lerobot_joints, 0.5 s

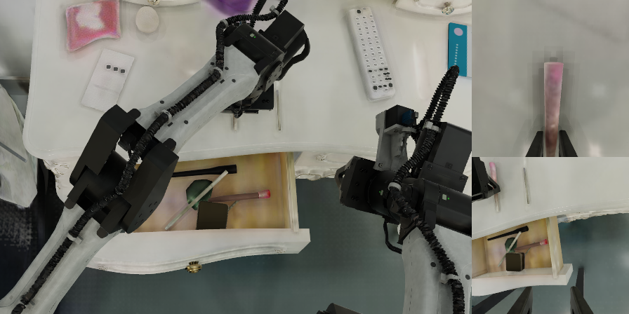R joints -21 60 45 -52 -19 -4, 237 -260 137, 47 18 -86, -15 -95 -28, 33. L joints -42 149 133 -65 -9 -41, 417 -108 14, 22 1 -98, 0 -100 -2, 13. Camera -4 4 895, 34 -12 -93, -3 -99 11
{"right_j1.pos": -20.8, "right_j2.pos": 59.8, "right_j3.pos": 44.9, "right_j4.pos": -51.6, "right_j5.pos": -19.4, "right_j6.pos": -4.4, "right_grip.pos": 35, "left_j1.pos": -42.0, "left_j2.pos": 148.8, "left_j3.pos": 132.6, "left_j4.pos": -64.7, "left_j5.pos": -9.0, "left_j6.pos": -41.0, "left_grip.pos": 14}

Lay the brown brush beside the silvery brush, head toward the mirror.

{"right_j1.pos": 13.3, "right_j2.pos": 73.9, "right_j3.pos": 33.6, "right_j4.pos": -30.5, "right_j5.pos": 15.6, "right_j6.pos": 60.9, "right_grip.pos": 35, "left_j1.pos": -41.9, "left_j2.pos": 148.3, "left_j3.pos": 136.8, "left_j4.pos": -70.6, "left_j5.pos": -9.1, "left_j6.pos": -40.8, "left_grip.pos": 24}
